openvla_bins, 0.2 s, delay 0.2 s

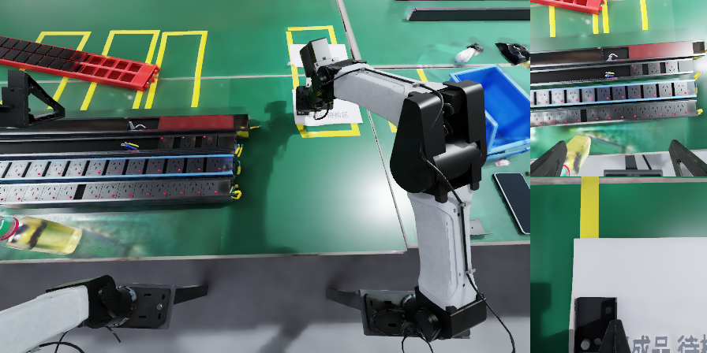R 138 -227 696, 1 -11 99, 100 -1 -1, 2. L -347 -95 315, 0 -6 100, 100 4 0, 95. Camera 563, -1 -42 -91

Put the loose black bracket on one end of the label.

128 128 128 127 129 128 85 128 128 128 128 128 128 255
